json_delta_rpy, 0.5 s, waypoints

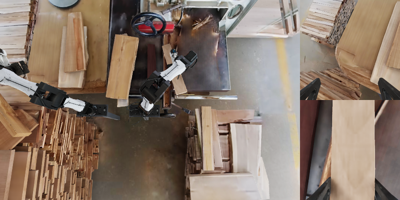R 283 -375 83, 33 12 -94, 27 -96 -3, 64. L 202 526 260, 47 34 -82, 39 -91 -15, 95. Camera -112 -217 1087, 17 0 -98, 1 -100 0

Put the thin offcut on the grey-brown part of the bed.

{"right": {"position": {"x": 65.4, "y": -176.0, "z": -10.3}, "rotation": {"roll": 0.5, "pitch": -4.5, "yaw": -12.3}, "grip": 0.24}, "left": {"position": {"x": 0.1, "y": -0.1, "z": 0.0}, "rotation": {"roll": 0.0, "pitch": -0.1, "yaw": 0.0}}}
